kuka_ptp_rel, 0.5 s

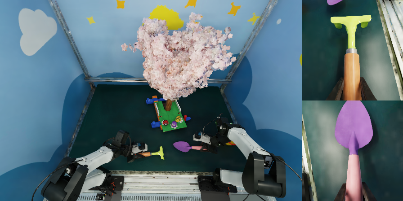R joints -3 75 42 -62 -28 -82, 176 -246 64, -2 47 -88, 96 -24 -15, 22. L joints -25 67 16 -8 46 46, 144 104 37, 2 -80 -60, -100 -6 4, 22. Camera -126 62 870, 64 0 -77, 1 -100 1

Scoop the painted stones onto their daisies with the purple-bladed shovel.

R: PTP_REL {A1 5.30, A2 12.59, A3 0.53, A4 13.45, A5 -7.18, A6 -1.03}
R: GRIP(0.0)
L: PTP_REL {A1 -0.40, A2 5.32, A3 -2.07, A4 7.28, A5 -0.08, A6 -0.13}
L: GRIP(0.0)
